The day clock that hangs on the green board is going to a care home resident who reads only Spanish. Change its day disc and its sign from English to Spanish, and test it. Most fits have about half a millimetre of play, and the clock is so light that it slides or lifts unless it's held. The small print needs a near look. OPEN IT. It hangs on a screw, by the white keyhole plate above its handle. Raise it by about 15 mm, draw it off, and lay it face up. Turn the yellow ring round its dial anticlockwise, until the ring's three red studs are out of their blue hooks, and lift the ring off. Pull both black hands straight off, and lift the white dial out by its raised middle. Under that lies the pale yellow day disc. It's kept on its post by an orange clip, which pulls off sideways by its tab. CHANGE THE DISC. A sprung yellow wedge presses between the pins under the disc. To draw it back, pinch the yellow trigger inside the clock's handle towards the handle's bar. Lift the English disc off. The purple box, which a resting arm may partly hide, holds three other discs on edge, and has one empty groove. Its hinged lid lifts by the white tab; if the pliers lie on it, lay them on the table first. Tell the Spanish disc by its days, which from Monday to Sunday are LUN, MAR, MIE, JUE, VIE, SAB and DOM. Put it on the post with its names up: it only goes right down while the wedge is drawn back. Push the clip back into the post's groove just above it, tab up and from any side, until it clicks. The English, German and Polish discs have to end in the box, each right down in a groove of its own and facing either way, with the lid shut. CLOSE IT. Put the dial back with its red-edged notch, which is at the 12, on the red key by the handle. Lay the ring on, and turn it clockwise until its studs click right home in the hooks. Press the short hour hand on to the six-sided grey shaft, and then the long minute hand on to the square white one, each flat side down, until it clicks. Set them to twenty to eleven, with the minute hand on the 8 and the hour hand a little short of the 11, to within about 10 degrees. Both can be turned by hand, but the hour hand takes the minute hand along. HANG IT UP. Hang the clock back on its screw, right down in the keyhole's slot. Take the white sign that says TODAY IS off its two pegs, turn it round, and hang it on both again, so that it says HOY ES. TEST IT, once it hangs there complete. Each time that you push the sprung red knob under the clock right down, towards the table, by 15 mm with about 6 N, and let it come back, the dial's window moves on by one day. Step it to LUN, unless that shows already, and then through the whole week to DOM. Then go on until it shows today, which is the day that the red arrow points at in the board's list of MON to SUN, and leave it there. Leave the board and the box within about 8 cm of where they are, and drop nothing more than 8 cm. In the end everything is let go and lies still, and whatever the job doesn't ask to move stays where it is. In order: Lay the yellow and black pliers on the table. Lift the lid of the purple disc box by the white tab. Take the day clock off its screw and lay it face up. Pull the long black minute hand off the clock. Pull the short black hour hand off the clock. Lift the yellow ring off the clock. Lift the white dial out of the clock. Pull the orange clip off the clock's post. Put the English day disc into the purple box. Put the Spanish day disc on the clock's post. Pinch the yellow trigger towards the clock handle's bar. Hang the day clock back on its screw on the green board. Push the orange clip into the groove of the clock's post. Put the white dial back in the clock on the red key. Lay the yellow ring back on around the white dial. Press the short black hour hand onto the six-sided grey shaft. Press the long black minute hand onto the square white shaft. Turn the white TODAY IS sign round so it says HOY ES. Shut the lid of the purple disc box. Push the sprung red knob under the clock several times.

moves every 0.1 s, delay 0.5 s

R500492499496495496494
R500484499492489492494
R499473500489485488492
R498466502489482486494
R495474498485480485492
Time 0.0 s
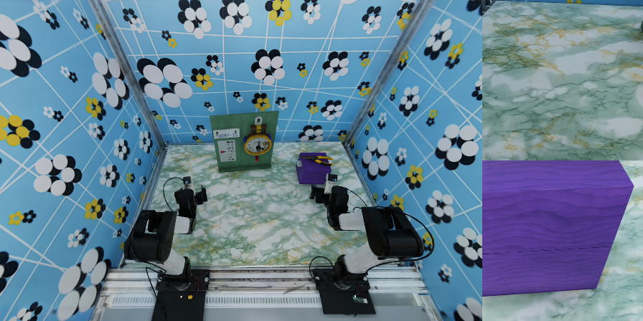C550 R595704380510542590599502488093 L435704378487535593599501514094

R494483492481479485494
R494486490480479485492
R494483489481478486494
R495481490482478486491
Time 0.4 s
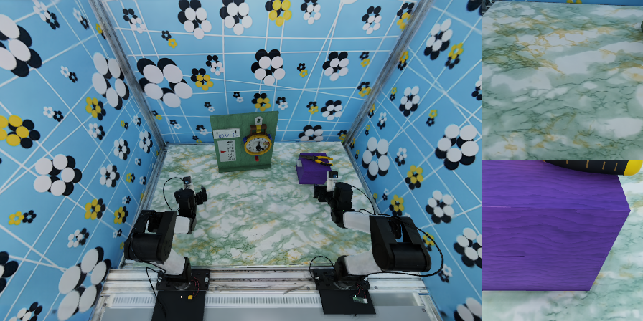C550 R595700379508546588600497493085 L435704378487535593599501514094

R495480490482478486494
R495482491482479486492
R495487492481479486494
R497492492480479486492
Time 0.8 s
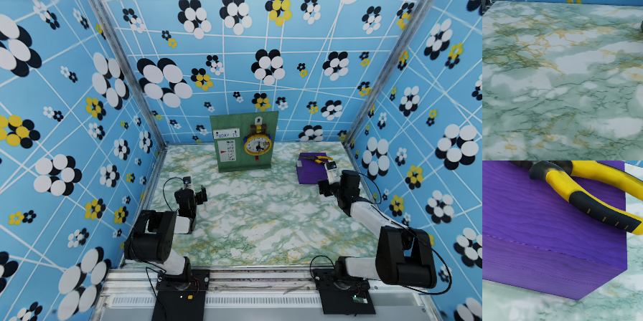C550 R594690381499558582597481514073 L435704378487535593599501514094

R497493494480479486494
R498493496481479487492
R498494498481479487494
R498497500481480486492
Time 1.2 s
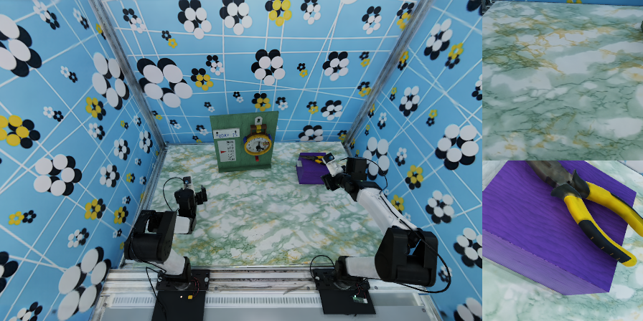C550 R593681382494569573589470535063 L435704378487535593599501514094

R499499503481480485494
R500502506481480485492
R500504509480480485494
R501506508481481486492
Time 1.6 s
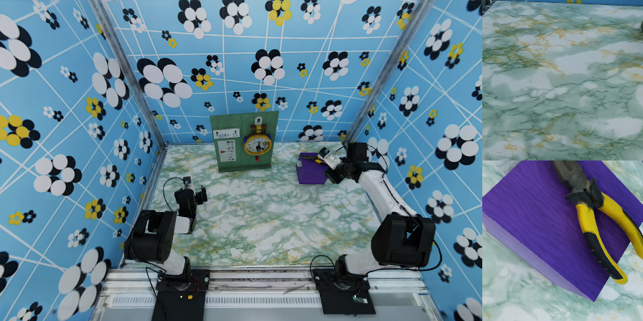C550 R593678385492580560576466556052 L435704378487535593599501514094

R501506504482483487494
R501506498484485489500
R501504493487490492500
R501504492488491493495
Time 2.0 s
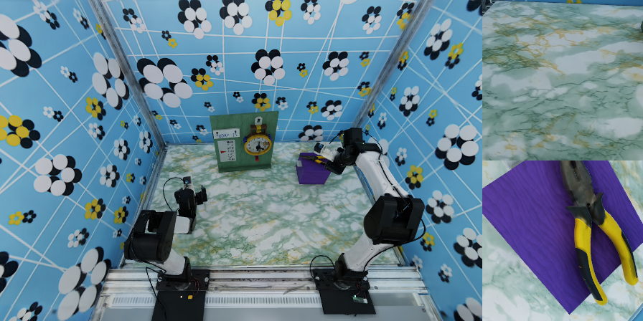C550 R593676391494588546560466573042 L435704378487535593599501514094

R500504493489492494495
R499503496490492494500
R499504496490493494500
R499504496490493494500
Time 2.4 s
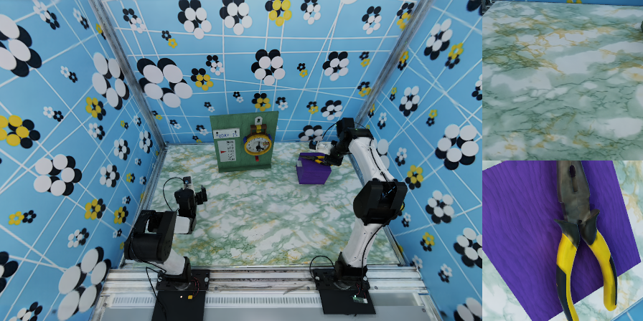C550 R594678397498594535544469584035 L435704378487535593599501514094

R500504496490493494500
R500504493490494496500
R499504489491496497500
R499503487492497498500
